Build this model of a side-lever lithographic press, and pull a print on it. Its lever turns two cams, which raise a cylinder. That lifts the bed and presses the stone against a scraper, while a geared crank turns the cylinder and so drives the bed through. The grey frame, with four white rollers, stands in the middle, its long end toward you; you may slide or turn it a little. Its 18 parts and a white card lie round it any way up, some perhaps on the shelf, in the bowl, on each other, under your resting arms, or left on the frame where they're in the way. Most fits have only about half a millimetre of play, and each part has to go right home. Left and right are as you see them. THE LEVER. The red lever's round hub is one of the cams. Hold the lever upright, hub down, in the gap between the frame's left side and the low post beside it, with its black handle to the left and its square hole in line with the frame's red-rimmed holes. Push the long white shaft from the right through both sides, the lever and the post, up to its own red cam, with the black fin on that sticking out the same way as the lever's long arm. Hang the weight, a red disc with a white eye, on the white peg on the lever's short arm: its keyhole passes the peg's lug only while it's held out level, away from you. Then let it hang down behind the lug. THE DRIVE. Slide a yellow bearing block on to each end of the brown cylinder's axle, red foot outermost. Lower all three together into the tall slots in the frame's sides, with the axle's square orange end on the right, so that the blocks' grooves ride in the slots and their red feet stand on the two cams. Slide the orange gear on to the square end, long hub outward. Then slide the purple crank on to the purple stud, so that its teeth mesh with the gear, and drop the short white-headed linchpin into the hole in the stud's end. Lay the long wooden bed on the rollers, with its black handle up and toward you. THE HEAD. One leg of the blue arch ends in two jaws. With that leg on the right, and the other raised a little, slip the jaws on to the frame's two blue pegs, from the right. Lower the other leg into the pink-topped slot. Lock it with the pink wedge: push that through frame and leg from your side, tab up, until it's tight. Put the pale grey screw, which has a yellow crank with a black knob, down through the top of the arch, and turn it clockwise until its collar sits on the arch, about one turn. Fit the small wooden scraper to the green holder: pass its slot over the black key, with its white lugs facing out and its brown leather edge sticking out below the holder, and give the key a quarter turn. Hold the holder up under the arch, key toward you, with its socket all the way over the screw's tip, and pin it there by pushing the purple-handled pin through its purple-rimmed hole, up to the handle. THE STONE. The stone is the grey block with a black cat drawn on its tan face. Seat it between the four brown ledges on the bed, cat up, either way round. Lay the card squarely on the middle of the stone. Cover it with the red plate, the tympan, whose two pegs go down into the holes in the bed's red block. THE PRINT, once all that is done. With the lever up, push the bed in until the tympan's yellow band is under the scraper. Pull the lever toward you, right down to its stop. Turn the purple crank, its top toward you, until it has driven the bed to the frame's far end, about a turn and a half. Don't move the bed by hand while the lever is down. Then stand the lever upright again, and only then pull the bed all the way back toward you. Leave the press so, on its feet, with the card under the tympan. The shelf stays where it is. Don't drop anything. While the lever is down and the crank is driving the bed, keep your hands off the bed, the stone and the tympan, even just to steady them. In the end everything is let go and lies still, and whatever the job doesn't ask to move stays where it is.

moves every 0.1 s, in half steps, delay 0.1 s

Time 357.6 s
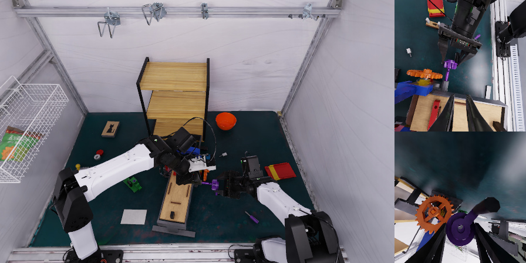C549 R515700355432566533488535407051 L498674348554584495501493400021

R510504506
R508502506
R505502505
R505500503
